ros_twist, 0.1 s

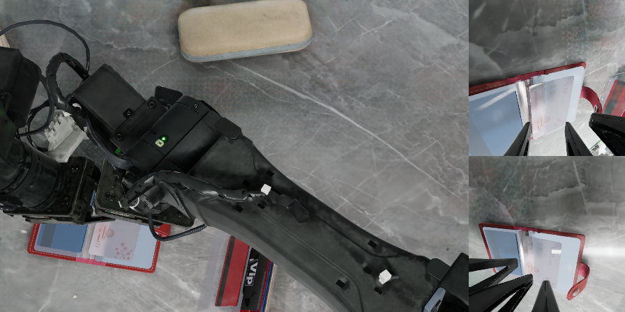R 357 102 60, 6 32 -95, -20 -93 -32, 0. L 358 152 41, -12 -45 -88, -20 -86 47, 36. Camera 156 1 752, 34 -2 -94, -6 -100 0

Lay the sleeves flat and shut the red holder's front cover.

right_twist: {linear: {x: -0.005, y: 0.000, z: -0.005}, angular: {x: 0.00, y: 0.00, z: 0.00}}
right_gripper: {position: 0.000}
left_twist: {linear: {x: 0.000, y: 0.000, z: 0.000}, angular: {x: 0.00, y: 0.00, z: 0.00}}
left_gripper: {position: 0.036}
